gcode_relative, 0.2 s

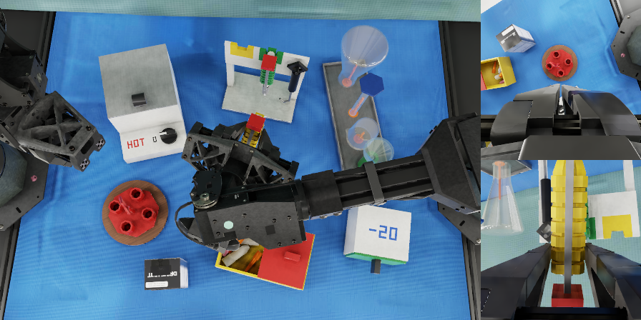R 35 -12 208, 71 -23 -67, 35 93 5, 24. L -31 232 272, -25 -3 -97, 41 90 -13, 0. Camera -180 4 819, 27 0 -96, 3 -100 1

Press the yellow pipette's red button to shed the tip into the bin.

T1 G91 G1 X27.9 Y8.0 Z-4.0 A-1.7 B-4.4 C2.8 S0.0
T2 G91 G1 X-0.4 Y-0.6 Z0.1 A-0.1 B0.0 C-0.3 S0.0
